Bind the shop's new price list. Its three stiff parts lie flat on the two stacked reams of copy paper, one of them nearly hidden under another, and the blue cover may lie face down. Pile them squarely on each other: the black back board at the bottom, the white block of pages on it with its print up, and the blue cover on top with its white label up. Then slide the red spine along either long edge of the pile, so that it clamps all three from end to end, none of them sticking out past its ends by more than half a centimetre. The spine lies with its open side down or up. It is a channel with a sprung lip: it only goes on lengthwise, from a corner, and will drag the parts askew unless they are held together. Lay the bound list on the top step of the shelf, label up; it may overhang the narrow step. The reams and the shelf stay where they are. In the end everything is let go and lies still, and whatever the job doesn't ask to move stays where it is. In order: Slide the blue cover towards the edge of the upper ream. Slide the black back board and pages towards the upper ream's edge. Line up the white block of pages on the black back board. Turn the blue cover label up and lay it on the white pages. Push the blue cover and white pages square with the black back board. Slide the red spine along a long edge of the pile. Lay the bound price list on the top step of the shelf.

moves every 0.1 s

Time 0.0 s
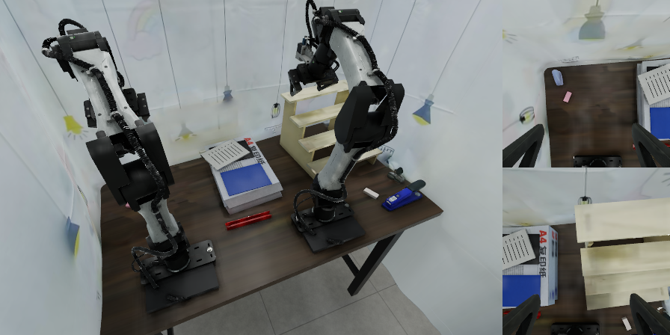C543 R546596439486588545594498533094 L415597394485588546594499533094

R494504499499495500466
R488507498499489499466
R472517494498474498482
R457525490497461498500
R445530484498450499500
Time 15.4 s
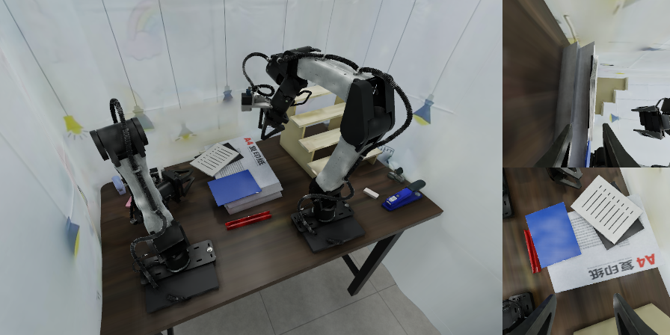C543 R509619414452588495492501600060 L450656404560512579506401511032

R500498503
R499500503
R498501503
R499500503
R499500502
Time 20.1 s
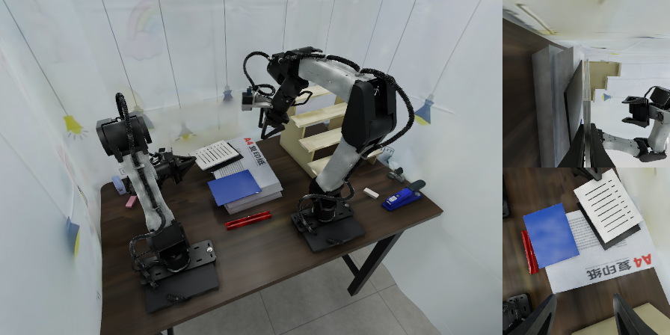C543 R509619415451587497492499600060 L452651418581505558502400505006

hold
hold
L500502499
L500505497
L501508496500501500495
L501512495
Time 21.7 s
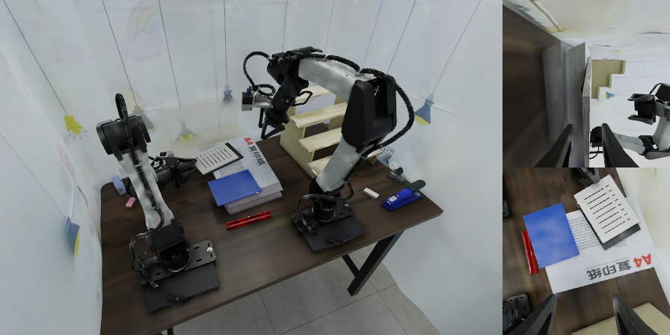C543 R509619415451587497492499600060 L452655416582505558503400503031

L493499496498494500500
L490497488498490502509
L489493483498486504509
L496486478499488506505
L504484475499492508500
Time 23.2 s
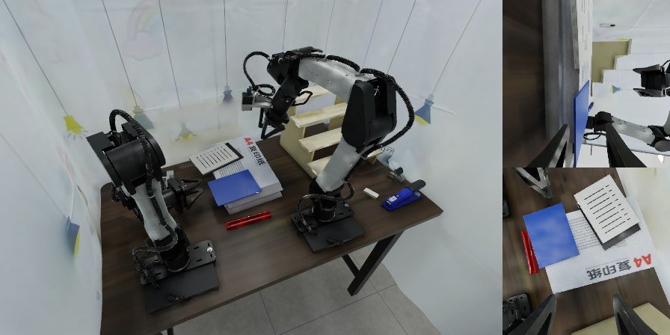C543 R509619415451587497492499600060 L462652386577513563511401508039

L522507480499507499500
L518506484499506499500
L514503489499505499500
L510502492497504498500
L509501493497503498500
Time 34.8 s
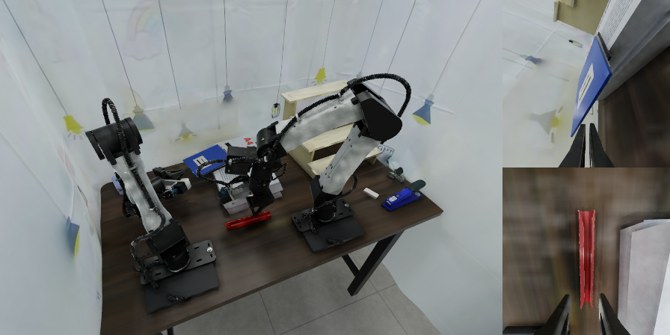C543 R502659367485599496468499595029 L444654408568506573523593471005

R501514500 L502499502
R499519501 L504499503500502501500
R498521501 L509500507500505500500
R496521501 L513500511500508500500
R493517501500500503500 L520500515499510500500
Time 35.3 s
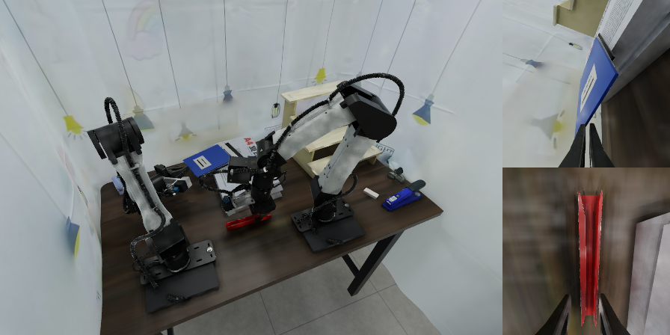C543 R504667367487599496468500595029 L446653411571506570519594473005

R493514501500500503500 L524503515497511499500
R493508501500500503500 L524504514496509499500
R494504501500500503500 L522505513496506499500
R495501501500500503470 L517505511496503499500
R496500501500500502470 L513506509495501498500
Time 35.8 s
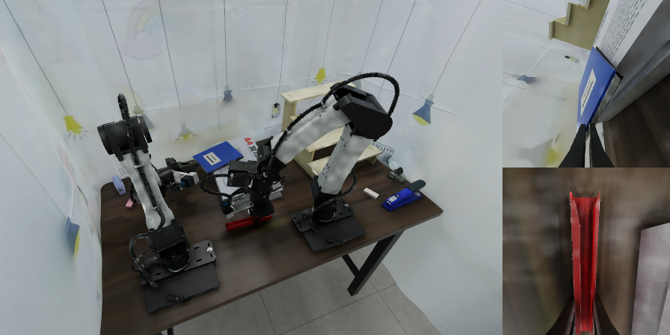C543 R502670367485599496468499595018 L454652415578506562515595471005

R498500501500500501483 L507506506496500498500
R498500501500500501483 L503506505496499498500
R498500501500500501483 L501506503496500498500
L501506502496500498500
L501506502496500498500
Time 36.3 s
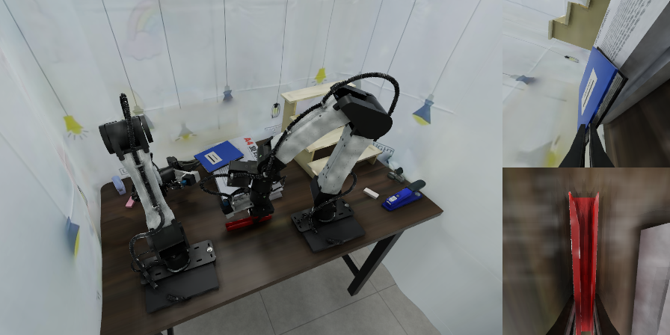C543 R502670367485599496468499595018 L455652416578507562515595471005

L501506501496500498500
R499496498 L500505500500500501500
R500492496 L498504498503499504500
R501478492 L494501495510498509540
R501464488 L491497493516497514540
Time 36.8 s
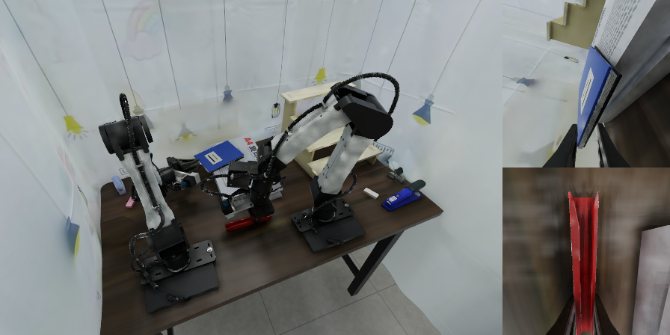C543 R502669366484599496467498595018 L454652416577507563511597476032

R499446490 L490492491506495505523
R499435495 L492487489494495495500
R504433502500501497490 L496485490476494478500
R511434506500500494490 L498484490461493465500
R508444518500496492490 L499487490450493454500
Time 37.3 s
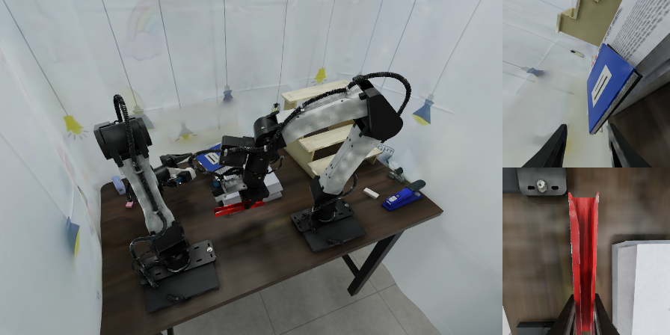C543 R496646365478597496467497594018 L451646414574506567524591465044

R503452528500492492490 L499487490445492449500
R494467541499486492490 L499489490443491446500
R488477545498480492490 L500490489442491444500
R487483548496477494490 L500491489442491444500
R486483549494475498490 L499491489443490444500
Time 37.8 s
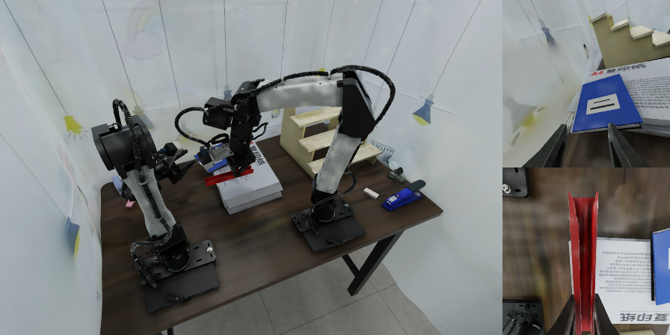C543 R487635387483599498459495591018 L450640412571506570566528430044

R491485550493474500490 L500492489443490443500
R494486550493475502490 L500493489443490442500
R494490544493477502490 L500494489444490442500
R492492538493479503490 L500493489445490442500
R485495527493483502490 L500494489446490442500
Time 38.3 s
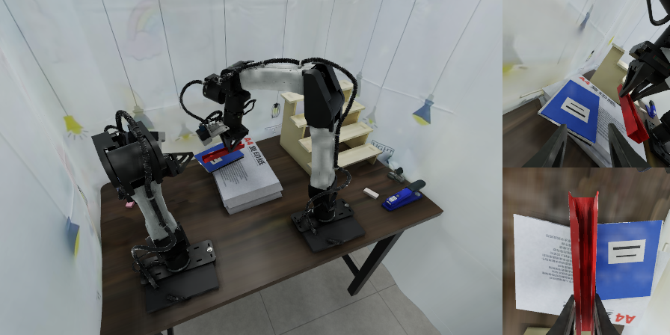C543 R481634412482598494443494582018 L449636408568506573562442447044

R479497518493487501490 L501495489447490441500
R476498511493491500490 L501497490449491444500
R475498508492494499490 L501497490453491447500
R483497503492496499490 L500498493464493459500
R490497498492497499490 L500502494473494470500
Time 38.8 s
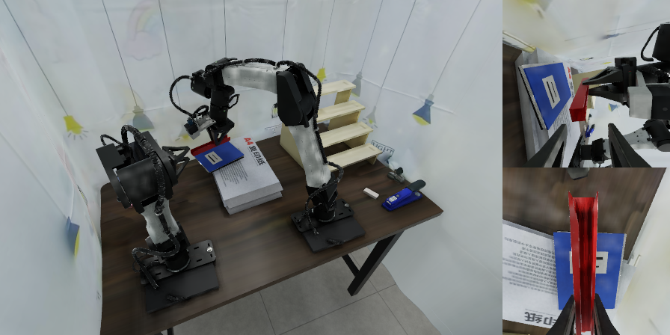C543 R469636423481598493437493577018 L450633404565507575517402494044

R501496491492497498490 L499504497482496481500
R505494489492498498490 L499504498489497489500
R506494488493498499490 L499503498494497494500
R505494489493498499490 L499502499497497497500
R505495489493498499490 L499501499
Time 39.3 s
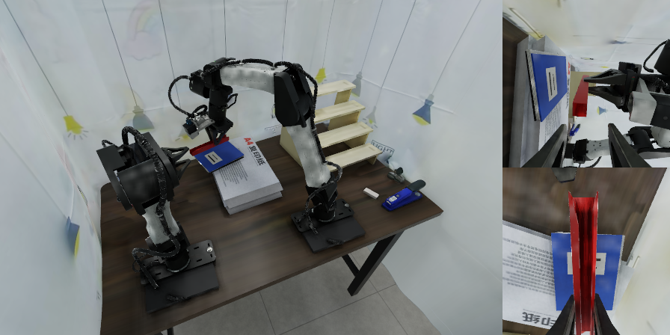C543 R468636423481598492436494577018 L450634404565508576504400507044

R505495489493498499490 L499501499
R505496490493499499490
R505498493495499498490
R504500495497500498490
R503500497 L499498500
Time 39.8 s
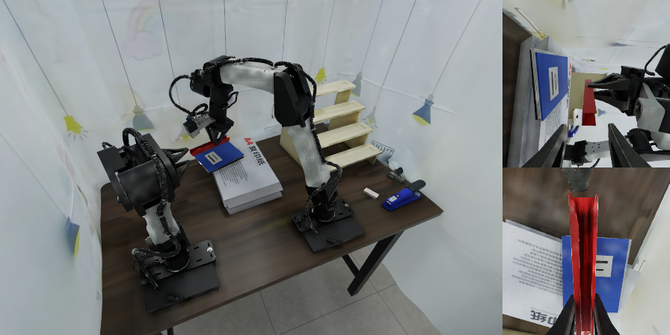C543 R469634420482597486435499576018 L450634404564508577503400508044

hold
hold
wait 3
L502500501500502500500
L504501502500503500500
L509501506500507500500
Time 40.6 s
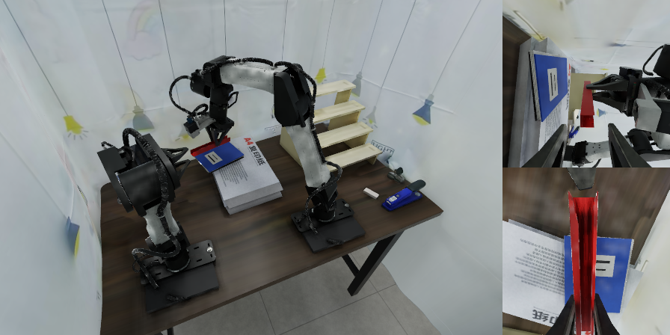C543 R470634420483597486435499576018 L450634404563508577503400507044

L514501510501510500500
L517501514501513501500
L517497516502514502500
L513494514503512502500
L512498510502510501500
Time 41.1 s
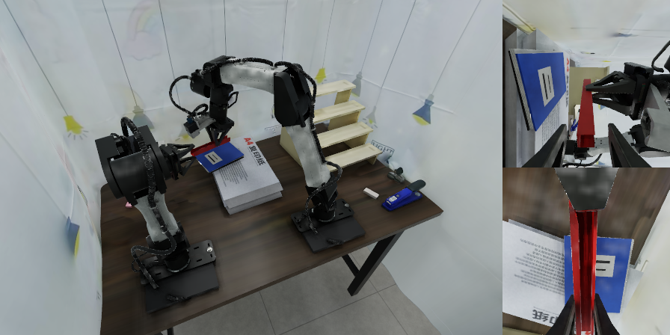C543 R470634420483597486435499576018 L455634408571508570505400506044

L509502504500507499460
L507501502500506499460
L505498502501505500475
L505499502500505499484
L505499502500505499484
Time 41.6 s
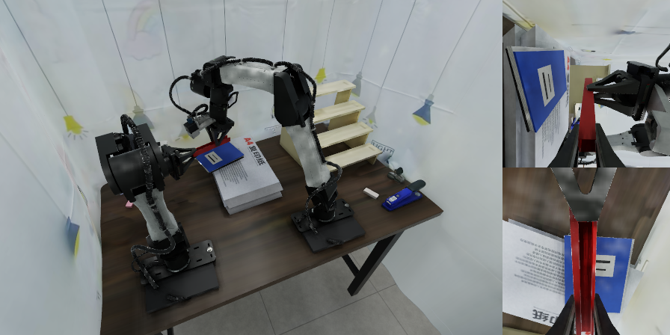C543 R470634420483597486435500576018 L455635408572508569505400507016

L505499502500505499484
R499500501500500501523 L505499502500504499490
R499500501500500501523 L504499500500504500490
R499500501500499501519 L503499499
hold
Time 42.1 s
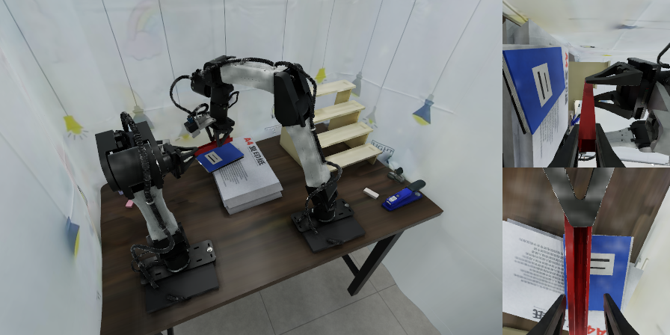C543 R470634421483597486436500577039 L457635409575508565505400506016

hold
hold
R499495500
R499491499
R500483499 L499499500505499504490
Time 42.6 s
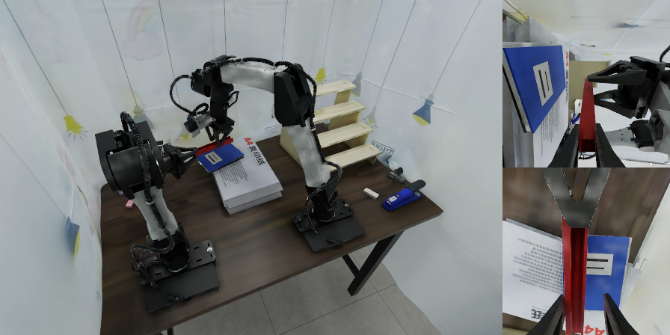C543 R470633421482597487435498576039 L457635409576508565505400506016

R500477499 L499499500511500508490
R501481499 L500499500524501520490
R503491497498500497500 L500499500537503531490
R506502495496500495500 L500500499547504540490
R506506495496500495500 L500501499553504546490
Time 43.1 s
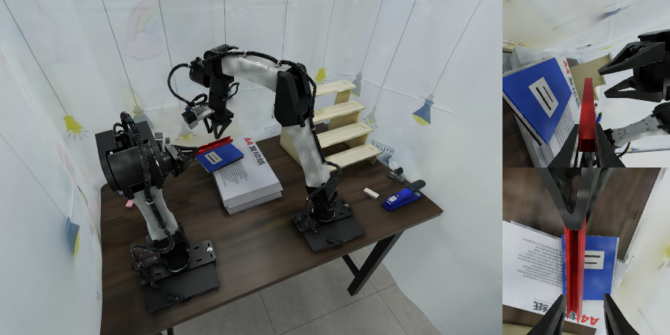C543 R469627422479597489435495576039 L457634409575508565532409474016

R504505497496500496500 L500501499557505549490
R503504497497500496500 L500501499559505551490
R503504497497500496500 L500500499559505551490
R503503497498500497500 L500500499559505551490
R503502498 L500501499559505551490
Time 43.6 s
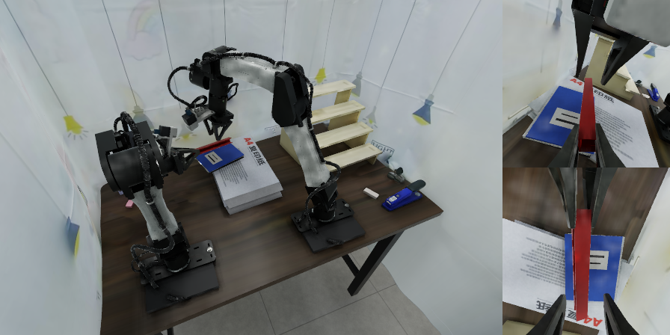C543 R470628421482597486435499576039 L457633410576507565565477427016

L500501499559505551490
L500501499559505551490
L500501499559505551490
L500500499559505551490
L500500499559505551490
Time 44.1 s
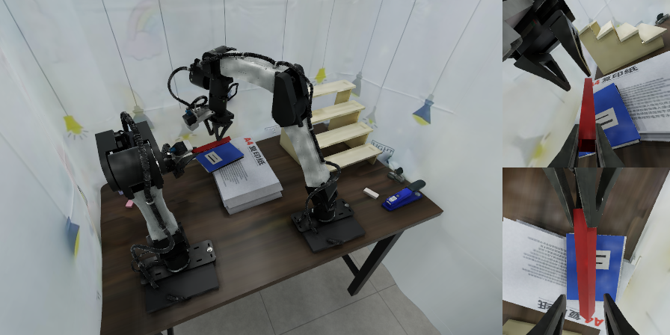C543 R470628421483597486435499576039 L457633409576507565546565439016

L500500499557505549490
L500501499555505548490
L500501499545504538490
L500501499534503529490
L500500499521501518490
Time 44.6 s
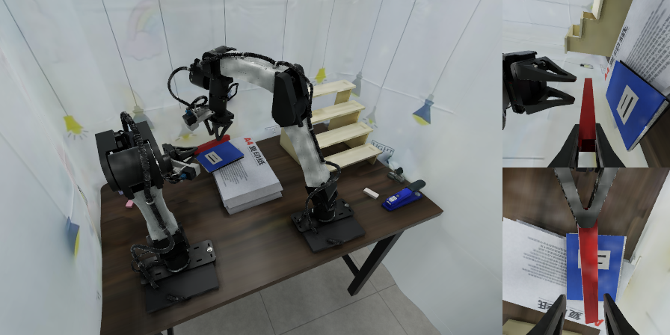C543 R470628421483597486435499576039 L457632409576507565502599487016

L500501499512501510490
L500501499506500505490
L500501499502500502490
hold
hold
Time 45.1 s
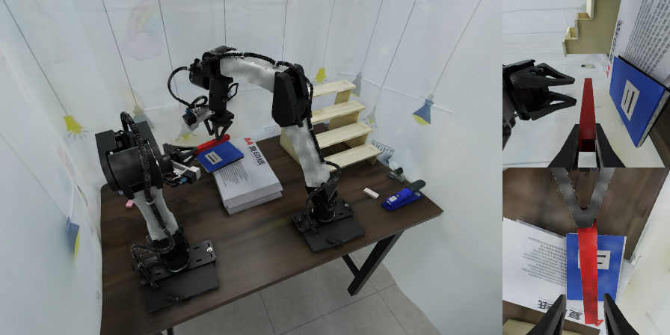C543 R470628421483597486435499576039 L458632409576507564494600495016

hold
hold
R499501501500500501494
R499502501499499501494
R497505502499497501500
R495507502499496502500
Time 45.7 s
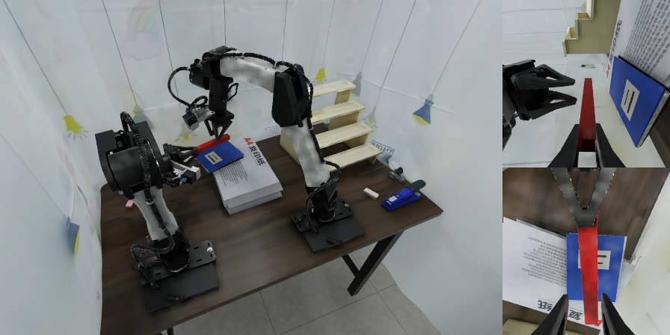C543 R470628421483597486435499576034 L458632409576507564494600495016

R495512502499495502500
R494516502498495502500
R494516502498496502500
R494514503499497502500
R495510503499498502466
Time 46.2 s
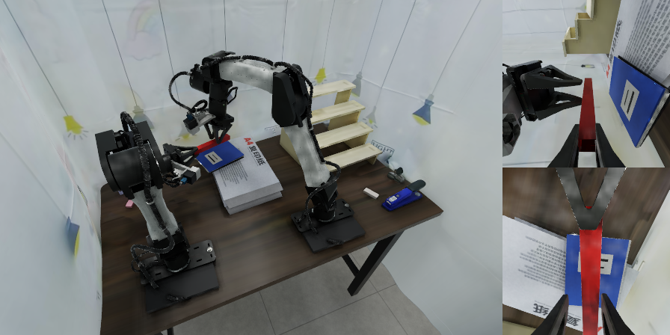C543 R469631421483597485432500573026 L458632408576507564495600495016

R495508503500499502466
R497506501499499501483
R497506501499499501483
R497505502499499501483
R497505502
R497505502
R497505501
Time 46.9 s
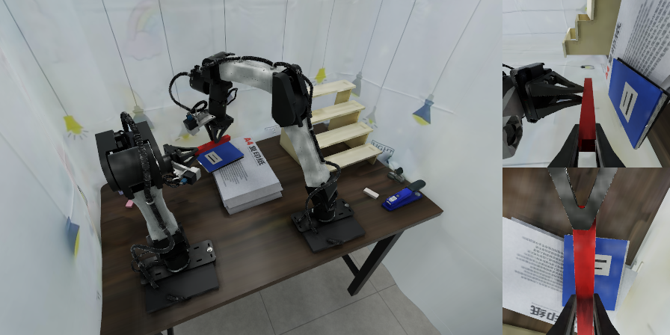C543 R469632421482597485432499573018 L458633408577507564495600494016

R498504501
R498504500
R499503500
R500503500 L500498501501500500529
R500502499 L500498501501500500529
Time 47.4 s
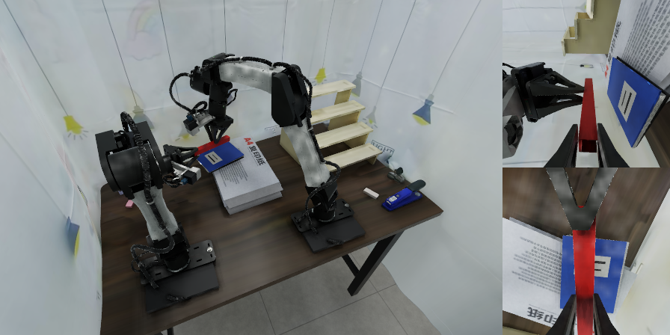C543 R469634421482597483431499573018 L458633408576508565496600493032

L500498500502500501524
R501496500
R501493500
R501493499
R501493500
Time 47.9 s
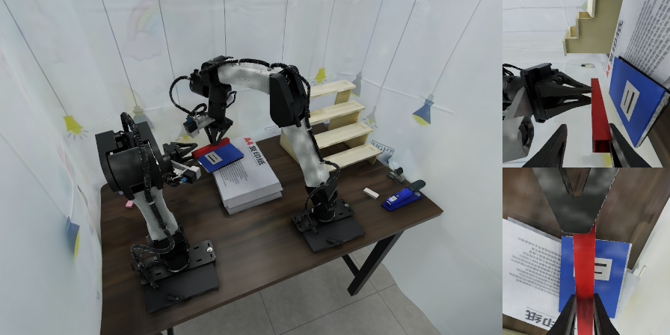C543 R468635421482597482431501573018 L458632409576507565496600494044

R501493500 L497501497501499501500
R501493500 L493500493501497501500
R501493500 L486503489500493500491
R501493500 L480505486500490500491
R505490503 L484518496499492500494
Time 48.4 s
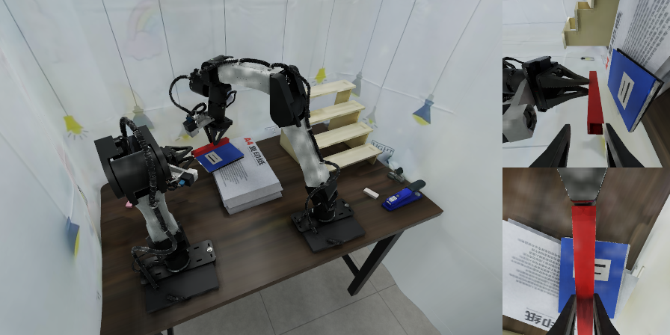C543 R468634421481597482431500572018 L453633406570507571495600494036

R508486505 L490528507499496500500
R520479507 L499543517
R531475508501502499490 L503550521499499501500
R549475500502505497490 L507542519
R560473491502506497490 L507531517504499504500
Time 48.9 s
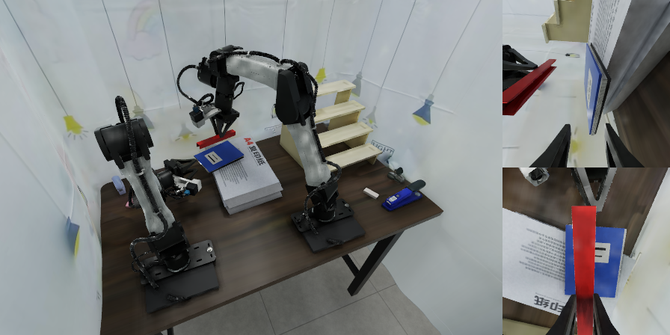C543 R476627423480597484435499576018 L454651411570510570497599489036

R569480480502507496490 L502515513505498504500
R570488477502508496490 L500507510504498503500
R569500474502508495490 L497500508503498502500
R565507474503508495490 L498502507
R560514474503509495490 L499504505
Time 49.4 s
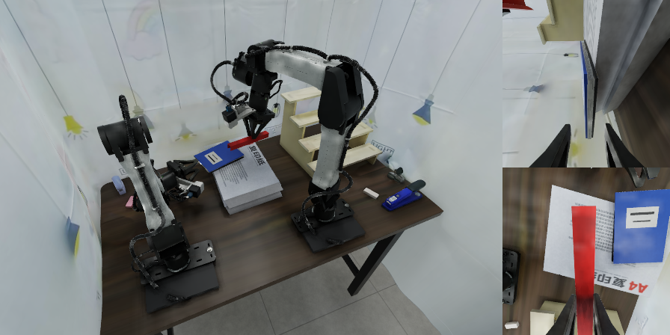C543 R504622411482597487443500582018 L454652412569509572493600494036

R557518475504509496490 L499505505
R552523476504510496490 L499506504
R548526476504510497490 L499506504
R535523484504508497490 L499505503
R524520491504506497490 L499503502
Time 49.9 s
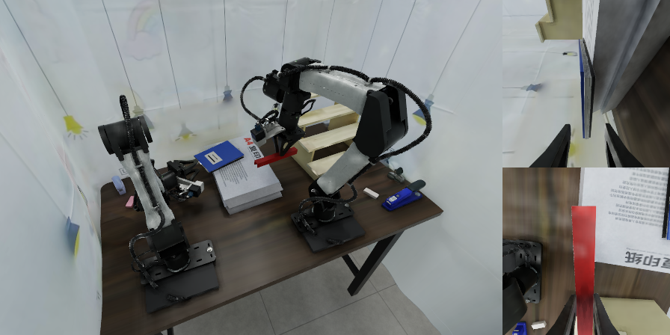C543 R524628398483598491451500587018 L454653413569509572494600493036

R511513500503504498490 L500502501
R506511504502504498490
R503507506502503498490
R502507506502503498490
R502507505501503498490
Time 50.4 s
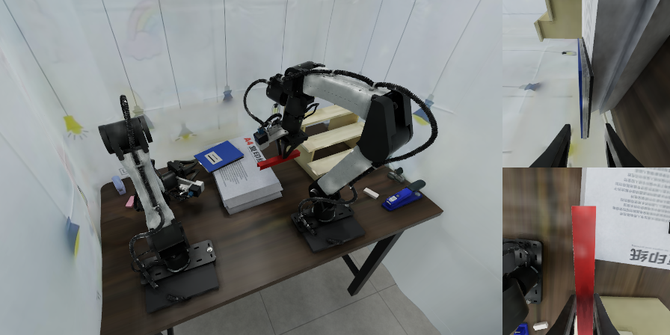C543 R525630398483598492453499588018 L454654413569510572495600492036

R502507505501503498490
R502505504501502498490
R502503503
R501502502
hold
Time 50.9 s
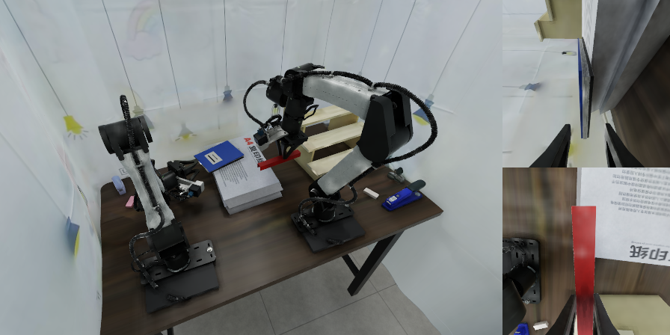C543 R526631399485599494454498589018 L454654413569509572495600492036

hold
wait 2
R496505499 L502500501501501500500
R491510499 L504499503501502500500
R480524498 L509498506501504500500
R469535498 L513496510501506499500
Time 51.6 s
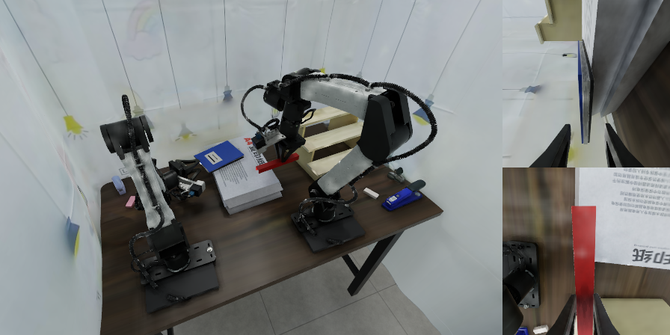C543 R523636398486599493455500589018 L456653414571509570494600493036

R465540499 L514496511501507499500
R464538503502502503490 L514497511500506498500
R472529506503503504490 L510498507500504498500
R479522506503502504490 L507499505499503499500
R486514505503501503490 L502499503
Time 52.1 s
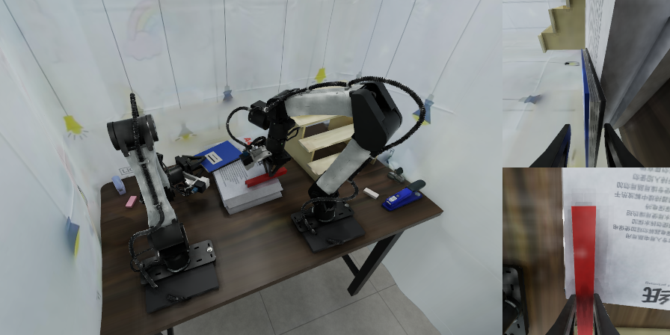C543 R515650398486599492456501590018 L460653418576507565495600495036

R490509503502500503490 L500499502
R492505501502499502514 L500500500499500499464
R494503500501499501508 L500500500499500499464
R495503499500498501506 L500500500499500499485
R496501499 L500500500499500499489
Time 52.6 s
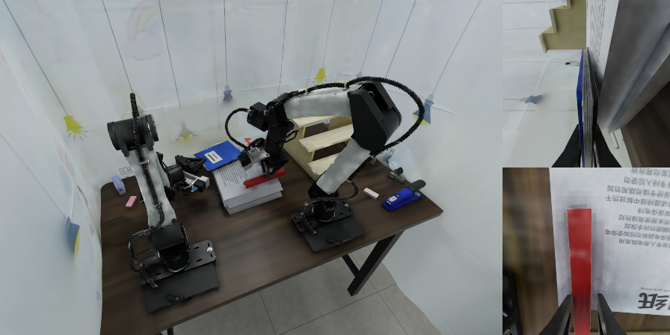C543 R514651399484599494457498590026 L460652418576507565495600496012

R497501498 L500501500499500499488
R497501498 L500501500499500499488
R498501498
R498502498 L500497500
R499502499 L500493500
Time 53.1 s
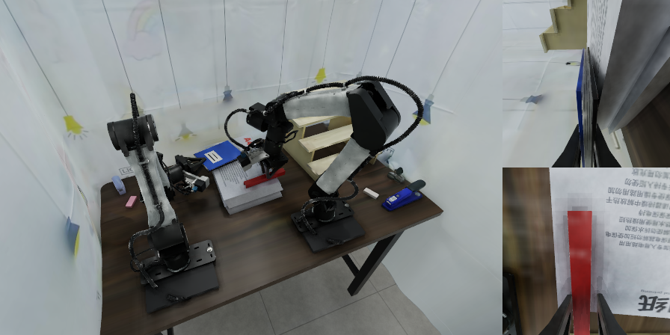C543 R513651398484599494456498590026 L460652418576507565495600496012

R499503499 L501482499497500498490
R499504499 L501472498495500496490
R500503499 L502469495486500489490
R499502499 L504472492479500482490
L506480488468500474490
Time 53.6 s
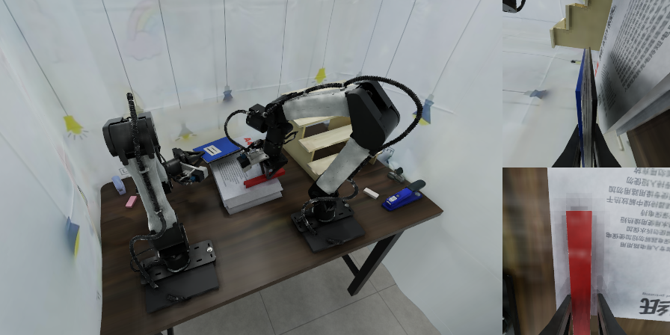C543 R513652398484599494456498590026 L460644418576507565507598481012

L507485485461500469490
R500500499500500500474 L509486481458501466490
R500500499500500500474 L510486480457501464490
R500500499500500500483 L510486478456502463490
R500500499500500500483 L511485478456502463490
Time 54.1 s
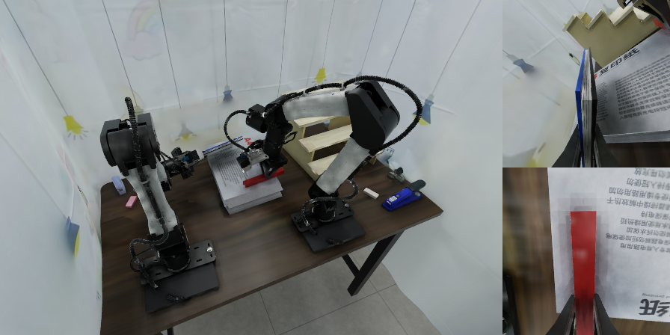C543 R513652398484599494456498590018 L462641415577509563544565437012

R501496499500500500483 L511483477456503464490
R502493500 L511484477457503464490
R505479502 L510489478463503469490
R508466505 L510495480468503474490
R515451515500499500490 L508500484480504483490
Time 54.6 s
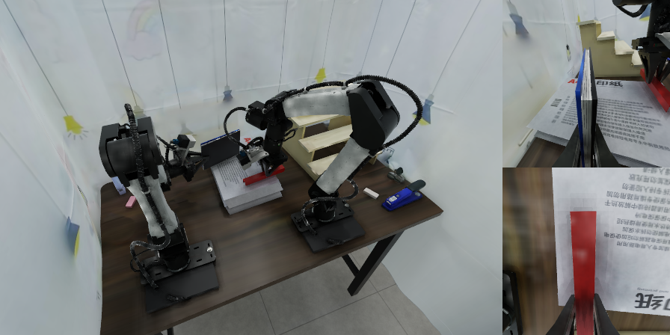C543 R513650398484599494455499590018 L464640411579510560559511420012

R523444523500498500490 L506502488491504490490
R531447525499496498490 L505502489498504495490
R535453520497493497490 L505503490501504497490
R530469509495492496490 L505503490501504498490
R523479500494493497490 L504502490501504499490
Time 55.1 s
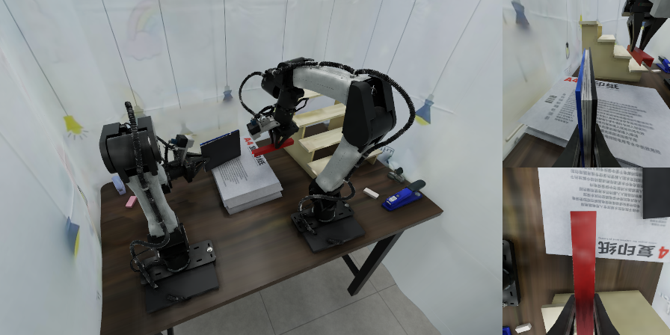C543 R521631412483599498456494590018 L464641410580508559560499420012

R512486498495493497490 L504502490501504499490
R505488503496494498490 L504502490501504499490
R497486520497494499490 L504501490501504499514
R493485533497494500490 L504501490501504499507
R489486544498493500490 L504501491501503499505
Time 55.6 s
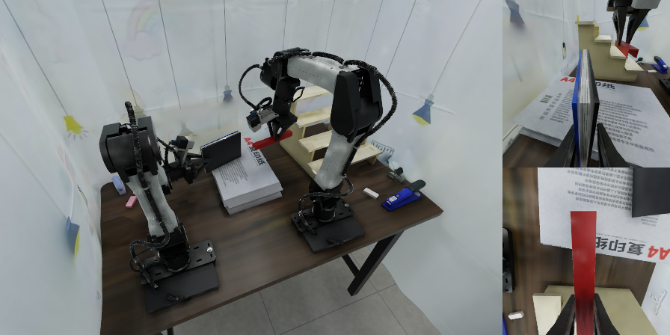C543 R520628421485599495449497586018 L465641408582508557557497418020

R488488546498492500490 L501500496
R489491538498493500490
R490494531497494500490 L498498501
R491496521497496500490 L498498501502499501481
R491497516497498499490 L498499502501499501481
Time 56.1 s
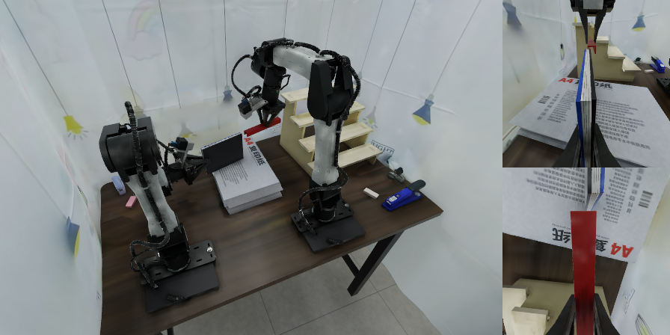C543 R512627437485599495444496583018 L465641407582507557557499418012

R495497508497499499490 L500500501500500500489
R498496503497500499490 L500499501500500501489
R502495499496500499490 L500500501500500500489
R503495497497500499490
R504496496497500499490
